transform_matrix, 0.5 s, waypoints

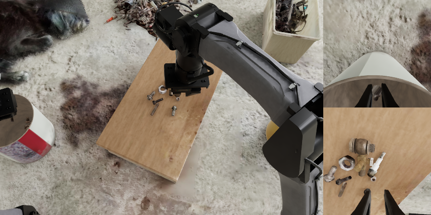R 337 -53 161, 5 5 -100, 6 -100 -4, 22. L 299 420 120, 26 9 -96, 33 -94 0, 15. Camera 2 -3 723, 46 1 -89, 0 -100 -1
right matrix: 0.997 0.055 0.048 0.337 0.053 -0.998 0.046 -0.053 0.050 -0.044 -0.998 0.161; gripper: 0.022
left matrix: 0.909 0.329 0.256 0.299 0.316 -0.944 0.092 0.420 0.272 -0.003 -0.962 0.120; gripper: 0.015

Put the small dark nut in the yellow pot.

right matrix: 0.998 0.057 0.037 0.338 0.055 -0.998 0.037 -0.045 0.039 -0.035 -0.999 0.156; gripper: 0.021
left matrix: 0.909 0.326 0.260 0.300 0.315 -0.945 0.086 0.420 0.274 0.003 -0.962 0.106; gripper: 0.010
